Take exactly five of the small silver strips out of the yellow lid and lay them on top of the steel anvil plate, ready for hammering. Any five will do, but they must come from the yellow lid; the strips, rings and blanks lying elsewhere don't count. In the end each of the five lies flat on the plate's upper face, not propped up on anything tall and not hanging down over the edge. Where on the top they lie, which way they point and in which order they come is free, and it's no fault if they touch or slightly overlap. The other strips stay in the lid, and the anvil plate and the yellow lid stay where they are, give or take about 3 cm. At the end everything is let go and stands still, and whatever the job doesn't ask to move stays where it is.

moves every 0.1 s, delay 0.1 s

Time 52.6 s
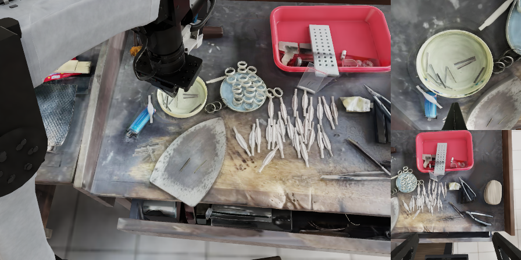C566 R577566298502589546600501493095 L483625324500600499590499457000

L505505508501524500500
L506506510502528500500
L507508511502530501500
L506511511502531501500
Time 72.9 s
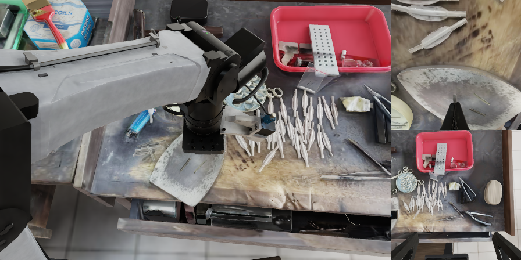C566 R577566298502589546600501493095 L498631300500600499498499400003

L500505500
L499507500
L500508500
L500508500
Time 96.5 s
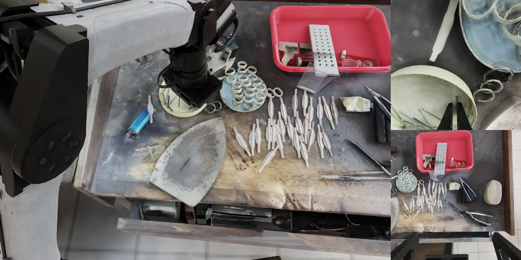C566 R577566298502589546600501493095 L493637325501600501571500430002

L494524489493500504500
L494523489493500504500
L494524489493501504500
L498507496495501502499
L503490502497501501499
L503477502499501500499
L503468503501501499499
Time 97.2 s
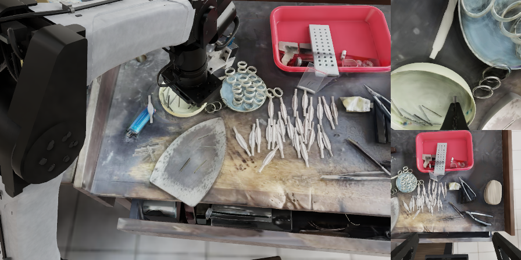C566 R577566298502589546600501493095 L493635326501600500571500430002

L500473495
L499474491
L501480494
L501488497
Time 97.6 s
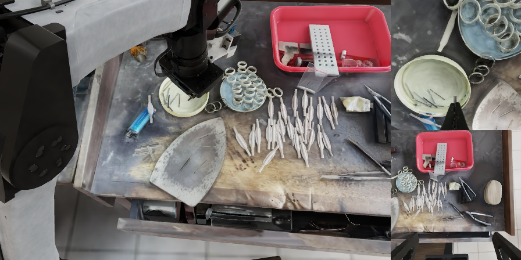C566 R577566298502589546600501493095 L492627325501600501571500430002

L501494499
L502496500
L503496500
L503496501
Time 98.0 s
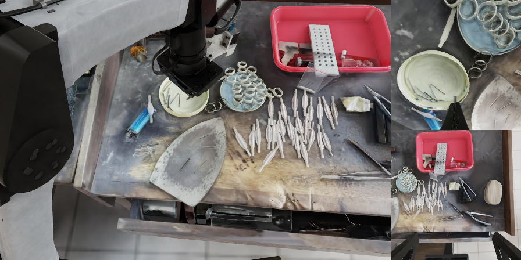C566 R577566298502589546600501493095 L492626324501600501571500430002

L503496501
L503496501
L503496501
L503496501
L503496501
L503496501
L503496502
L503497501
hold
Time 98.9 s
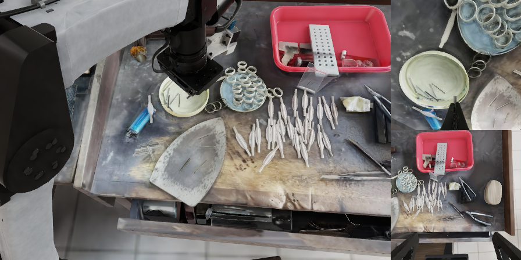C566 R577566298502589546600501493095 L492625325501600501571500430003

hold
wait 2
L499500488
L497499476
L493502463
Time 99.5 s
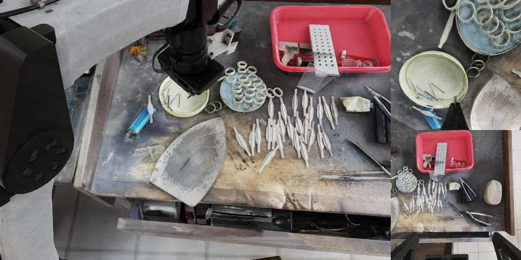C566 R577566298502589546600501493095 L492625322500600500571500429003

L493504458
L494508459
L495513464
L496515471
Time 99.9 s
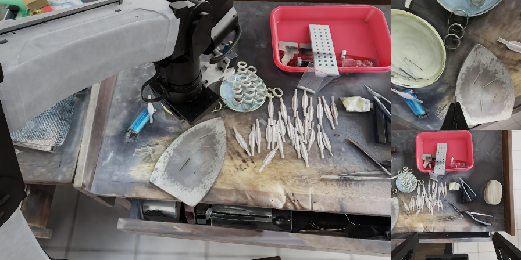C566 R577566298502589546600501493095 L490625309500600499570500428003

L497515478501498498499
L499513485502498498499
L500514490502498498499
L501515493
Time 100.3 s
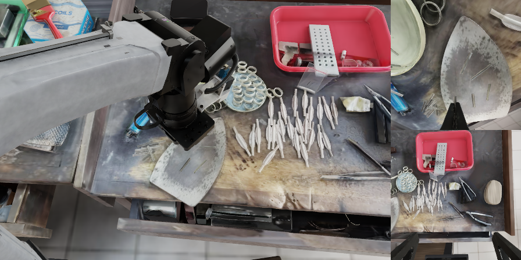C566 R577566298502589546600501493095 L488628300501600500570500429003

L501515496
L500515498
L500514499
L500514499
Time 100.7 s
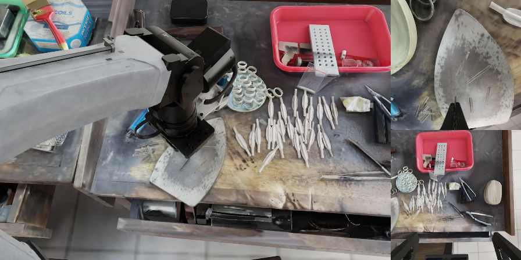C566 R577566298502589546600501493095 L489631299501600501571500430003

L500515499
L499516499
L499516498
L498514497
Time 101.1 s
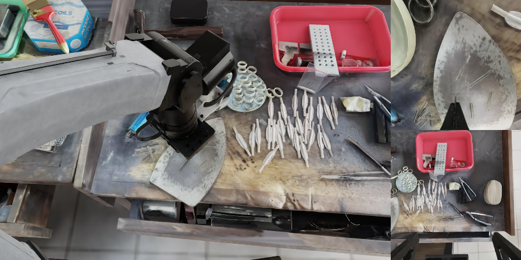C566 R577566298502589546600501493095 L489632300503600503571500430003

L498513497
L498512497
L497512496498500502499
L497512496497500502499
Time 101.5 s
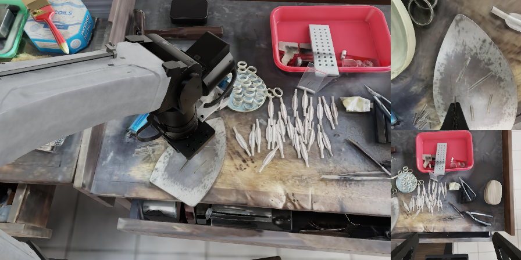C566 R577566298502589546600501493095 L489633300503600503571500430003

L497512496497500502499
L497512496497500502499
L497512496497500502499
L497512496497500502499
L497511497
L497508497
L498505498
L499502499
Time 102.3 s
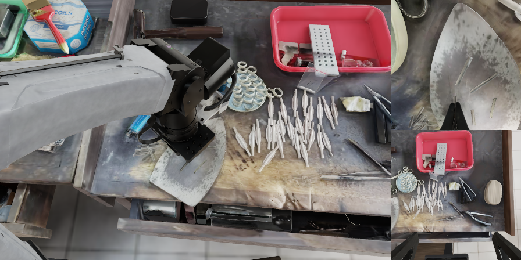C566 R577566298502589546600501493095 L489635299501600501571500430003

L499502499500500500514
L499502500500500500509
L499502500500500500506
L499502500
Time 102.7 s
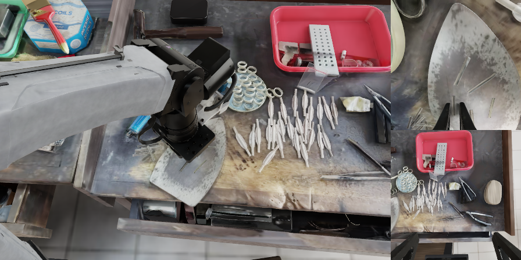C566 R577566298502589546600501493095 L489635299502600501571499430012

L499502500
L499502500
L499502500
L499492500
L499483500
L499474502
L500466505
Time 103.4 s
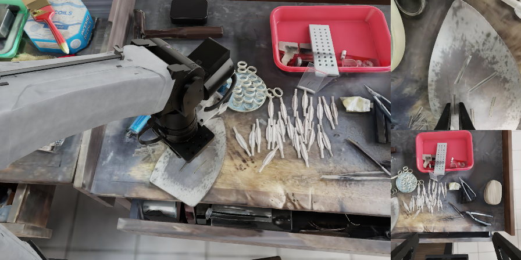C566 R577566298502589546600501493095 L488634298500600499571499430011

L501451512502500499514
L499441515502500499514
L497439518501501499523
L493444519500501500516
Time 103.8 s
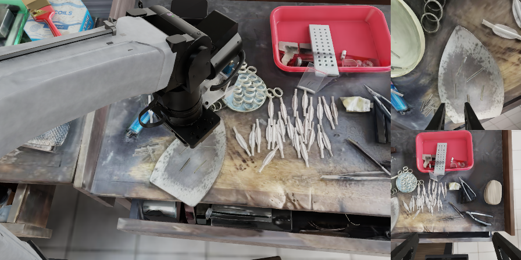C566 R577566298502589546600501493095 L492621304503600502572500430032

L489463509499501501509
L490481500497502503500
L490496493496502504500
L493497496497502503500
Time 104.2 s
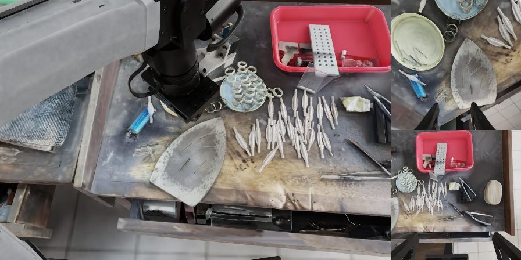C566 R577566298502589546600501493095 L490612307503600503572500431040

L496497499
L497496501
L497496501
L498496502
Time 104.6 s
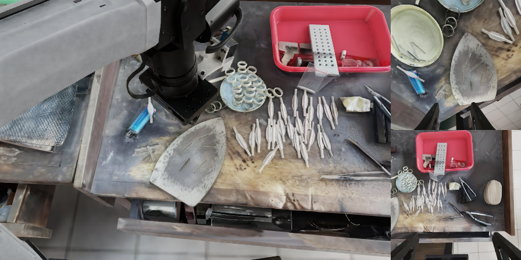C566 R577566298502589546600501493095 L489612306502600501572499431040

L498496502
L498496502
L498496502
L498496502
L498496502
L498496502
L499497502
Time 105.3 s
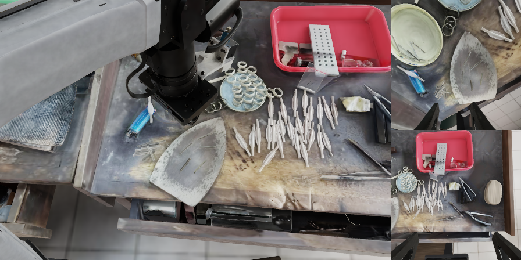C566 R577566298502589546600501493095 L489612306501600501571499430040

L499499502
hold
hold
L499499501
